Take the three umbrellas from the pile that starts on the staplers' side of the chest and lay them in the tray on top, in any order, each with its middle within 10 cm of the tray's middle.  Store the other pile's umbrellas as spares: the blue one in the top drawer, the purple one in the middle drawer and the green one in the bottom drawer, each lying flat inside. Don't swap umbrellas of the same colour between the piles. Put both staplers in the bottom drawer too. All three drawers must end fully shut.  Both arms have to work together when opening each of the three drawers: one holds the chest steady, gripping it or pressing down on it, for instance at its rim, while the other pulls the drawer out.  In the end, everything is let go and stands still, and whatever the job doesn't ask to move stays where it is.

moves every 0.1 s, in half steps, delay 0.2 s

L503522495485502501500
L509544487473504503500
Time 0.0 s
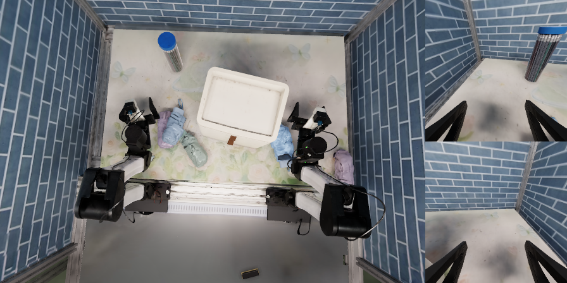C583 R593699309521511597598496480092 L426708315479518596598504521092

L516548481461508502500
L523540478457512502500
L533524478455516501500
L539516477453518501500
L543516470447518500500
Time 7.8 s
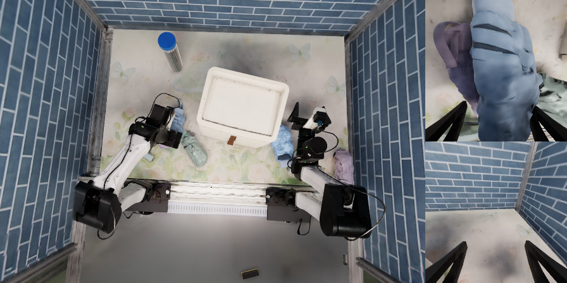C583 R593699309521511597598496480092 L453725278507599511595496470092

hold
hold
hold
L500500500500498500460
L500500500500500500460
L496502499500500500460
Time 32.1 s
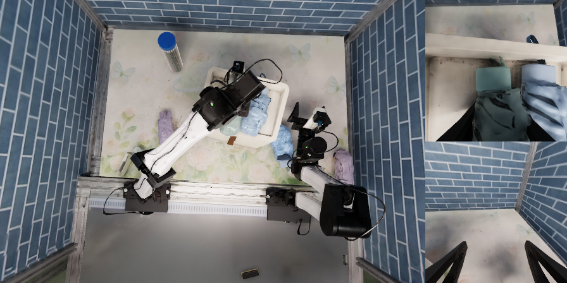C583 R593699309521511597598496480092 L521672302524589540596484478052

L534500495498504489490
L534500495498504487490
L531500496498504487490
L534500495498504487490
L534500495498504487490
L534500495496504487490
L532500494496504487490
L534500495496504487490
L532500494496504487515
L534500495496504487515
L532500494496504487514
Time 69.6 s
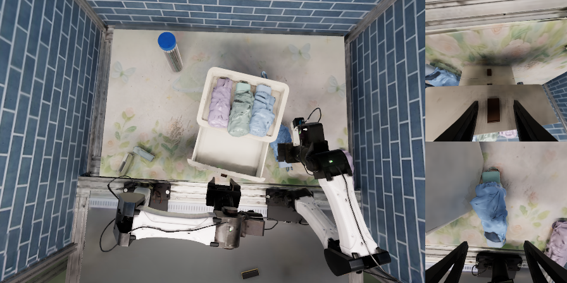C583 R573701266503598520600496507089 L505686240500585553401493511056

R495510497494498501500
R495508497494498501500
R495506497494498501500
R495506497494498501500
R496506497494498501500
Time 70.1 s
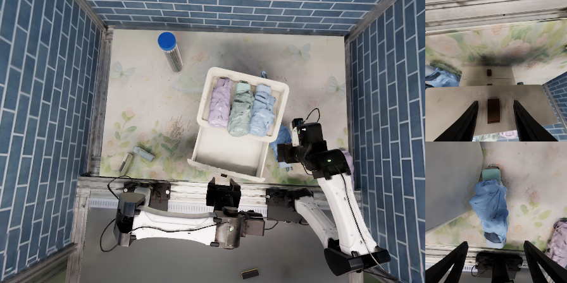C583 R573702265503598519600496507089 L505686240500585553401493511056

R496506497494498501500
R496506497494498501500
R496506497
R496506497
R496504497
R498500498
R499498496
hold
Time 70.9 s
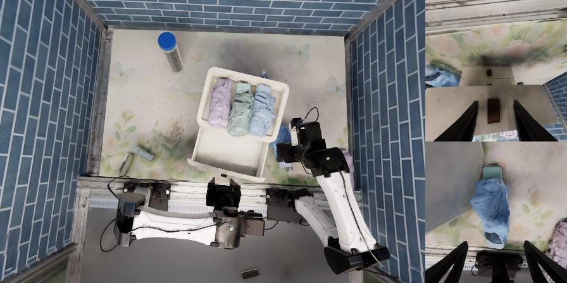C583 R572703265502599517600497508089 L505686240500585553401493511056

hold
hold
hold
hold
hold
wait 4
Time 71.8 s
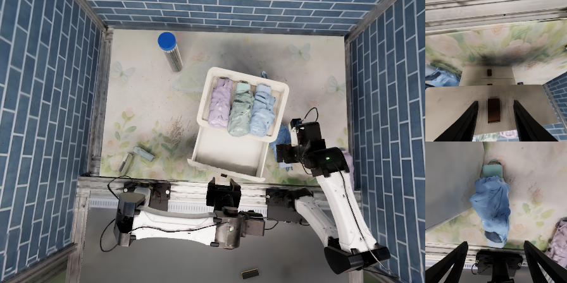C583 R572703264502599515600496508089 L506686240500585553401493511056

R499498504
R497504514506500501500
R494512521510498502500
R493536525510496502500
R491562523508496502500
R495574515504496501500
R497568516
R496558518
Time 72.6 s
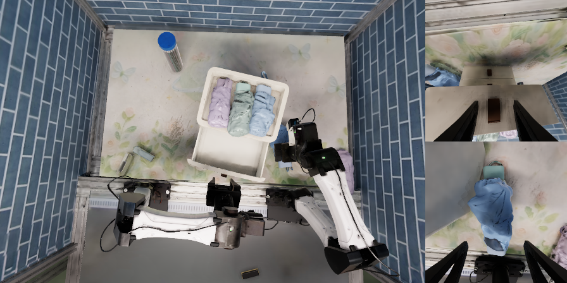C583 R572710266502599517600497509089 L506686240500585553401493511056

R496536518
R500532512502498500500
R500528508
R502534500
R503534496496500499500
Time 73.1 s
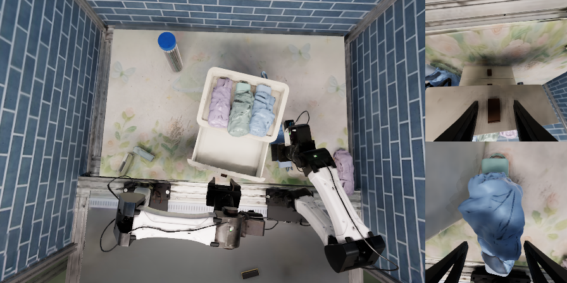C583 R571717267501598518599497511089 L506686240500585553401493511056

R502530498
R502524500
R503522496498500500500
R505524493496500499500
R505524493
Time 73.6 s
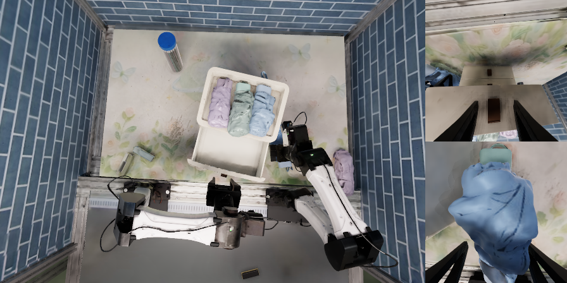C583 R571721267501599517599497511089 L506686240500585553401493511056

R504520493
R503516496
R502512498
R504512499
R503512496
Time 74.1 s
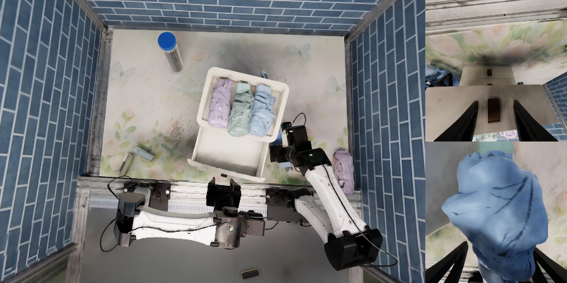C583 R571722266501599516599497511089 L506686240500585553401493511056

R503512496
R503512496
R505512497
R505512497
R503510496
R502510498
R502510498
R502510498
R502508498
R502508498
R502506498
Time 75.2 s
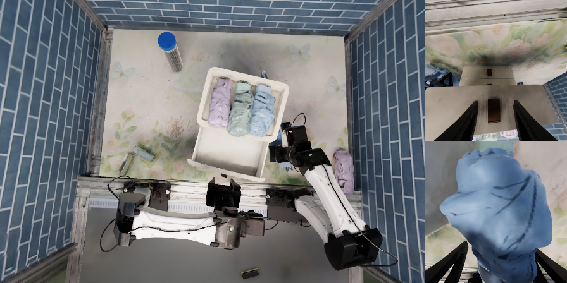C583 R571723266501599516599497512089 L506686240500585553401493511056

R502506498
R502506498
R502506498
R502504498
R502504498
R502504498
R502504498
R502504498
R502504498
R502504498
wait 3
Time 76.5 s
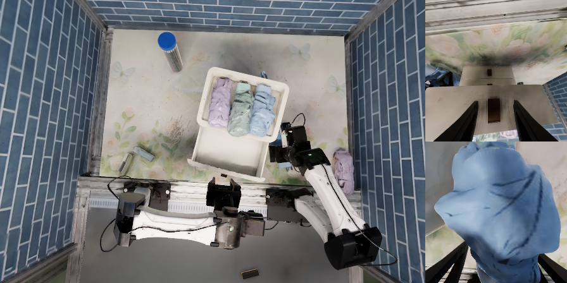C583 R572724265501599515599497511089 L506686240500585553401493511056

hold
R500500500498500500460
R500500500498500500460
R500498500500500500460
R500498500500500500460
R500498500500500500460
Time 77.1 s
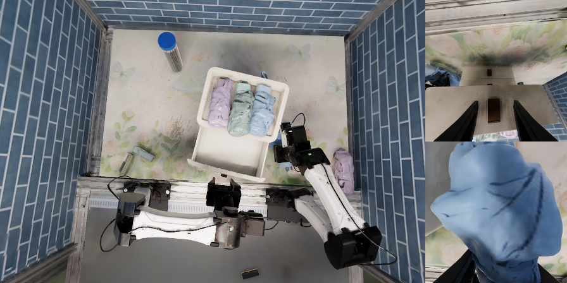C583 R572724265502599515599497511054 L506686240500585553401493511056

R500498500500500500460
R500498500500502500460
R502490490496500499490
R504482478490500498490
R507454475491498496490
R511426474493496495490
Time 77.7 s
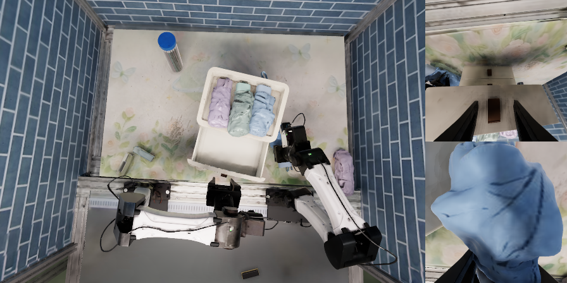C583 R572724265502599514599497511053 L506686240500585553401493511056

R516390481503492495490
R520366492515488495490
R527352487524486493490
R531352476525484489490
R528358461525480487490
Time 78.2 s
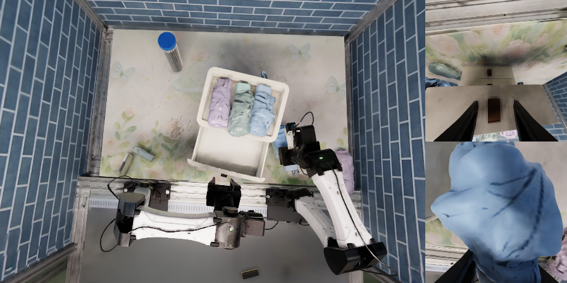C583 R574706263502599517599495516053 L506686240500585553401493511056

R526360454527476485490
R511364455529472487490
R500366461531468490490
R476376477530462494490
R461388490529460498490
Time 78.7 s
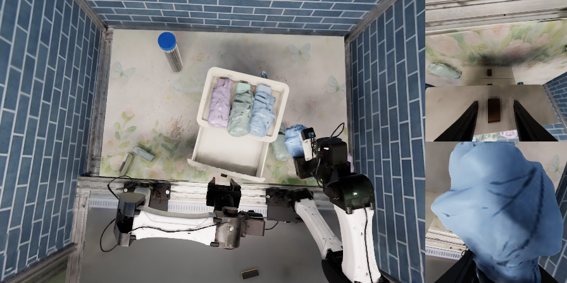C583 R576680257502593536595487528053 L506686240500585553401493511056

R440406504522456500490
R427420518518456504490
R420438525512460502490
R416448524511462504490
R431456519511470506490
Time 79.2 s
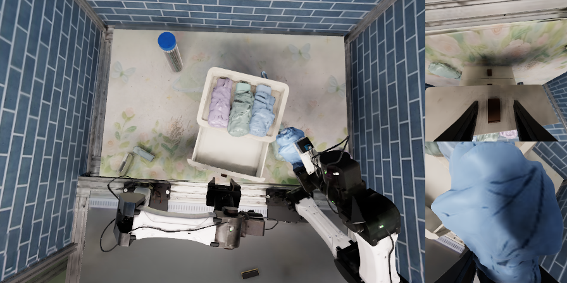C583 R564663256489589544582483555053 L506686240500585553401493511056

R430460514511472506490
R422464511509470506490
R425466507509470506490
R421472507507468504490
R418480504506466501490
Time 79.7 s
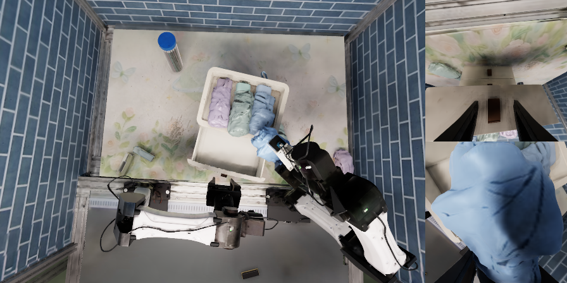C583 R551662258483591537567483572053 L506686240500585553401493511056

R428480502506470501490
R426488503504468499490
R422492503503464496490
R434488503504470501490
R435498507502470498490
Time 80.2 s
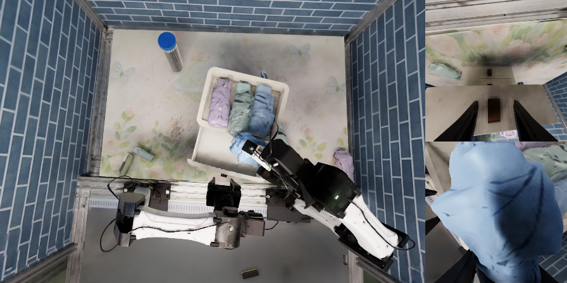C583 R536664257482594528547483587053 L506686240500585553401493511056

R441500511504474499490
R436498512504472499490
R449492510505480503490
R457490512505484505490
R463486513505488507490
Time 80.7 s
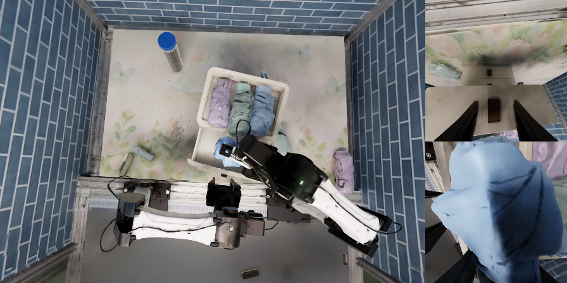C583 R527670258487597521530484594053 L506686240500585553401493511056

R461488513505488507490
R461490511505490507490
R465490509505490507490
R468486508505492507490
R472482509506494509490
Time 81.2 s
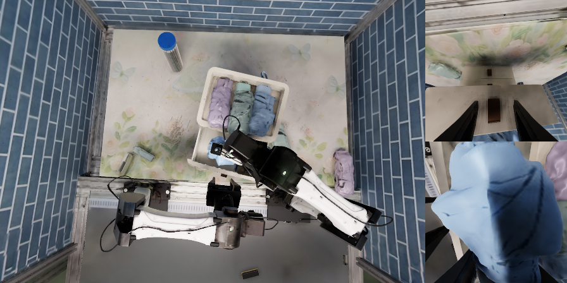C583 R523672260489598519525484596053 L506686240500585553401493511056

R472482509504494509490
R472484509504494509490
R474486509504496509490
R478484506504498509490
R481480504504498509490
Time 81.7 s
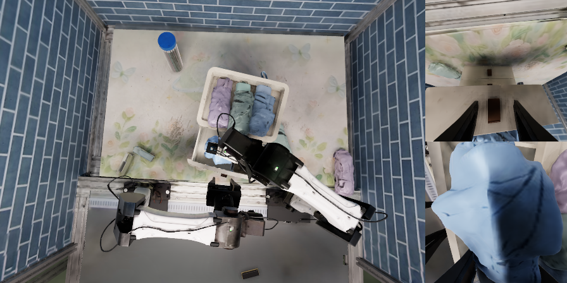C583 R521674261490598518522485596053 L506686240500585553401493511056

R483478503504498509490
R483478503504498509490
R485480501504498509490
R485480501504498509490
R487480502504498509490
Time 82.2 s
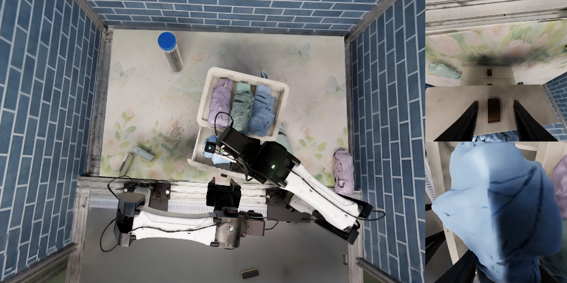C583 R520674261489598517521485597053 L506686240500585553401493511056

R487480502504498509490
R487480502504498509490
R487480502506500509490
R487480502506500509490
R487480502504500509490
R487480502504498509490
R488480500504498509490
R490482500505500507490
R490482500505500507490
R490482500505500507490
R490482500505500507490
R490484500505500507490
R490484500505500507490
R490484500505500507490
R490484500505500507490
R490484500505500507490
R491484502505500507490
R495486503503500505490
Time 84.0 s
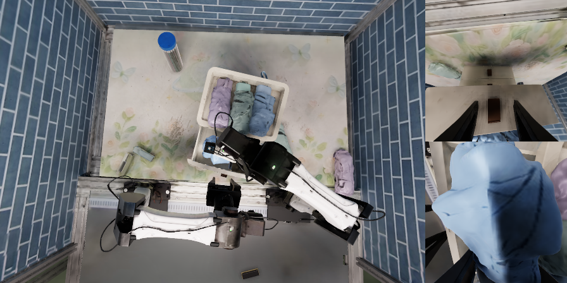C583 R519673261488598518521485597053 L506686240500585553401493511056

R498490502
R500494502
hold
hold
hold
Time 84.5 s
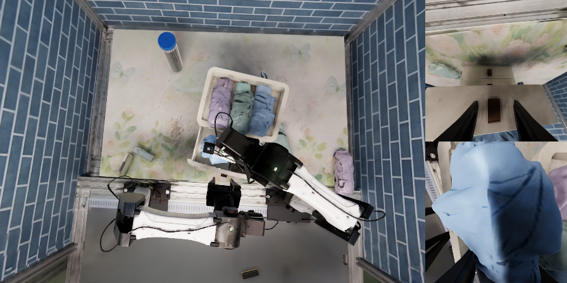C583 R518672261486597519521484596053 L506686240500585553401493511056

R498504502502502502490
R493510503501502504490
R491528502499502504490
R494544501496502501490
R498556498492502500490
R498556498492502500490
R499556496493502503490
R500548498495502503490
